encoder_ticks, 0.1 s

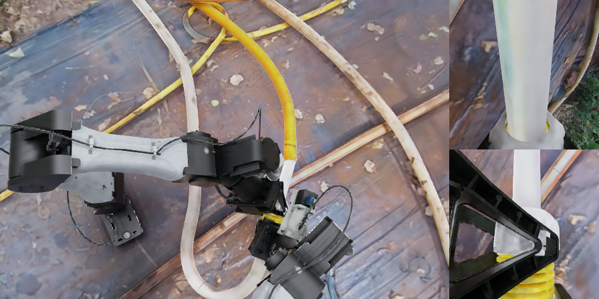R joints 17 86 63 -51 -27 -18, 274 -32 134, 10 50 -86, 64 -69 -33, 48. L joints -22 80 46 -17 25 -78, 300 -4 124, 36 -61 -71, 59 -44 68, 46. Camera 150 -75 1003, 13 25 -96, 89 -45 0
2241,3025,2759,1465,1746,1844,48,1798,2963,2572,1852,2337,1160,46

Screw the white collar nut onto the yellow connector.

2206,3057,2777,1427,1661,1852,3,1812,2930,2512,1937,2358,1143,0
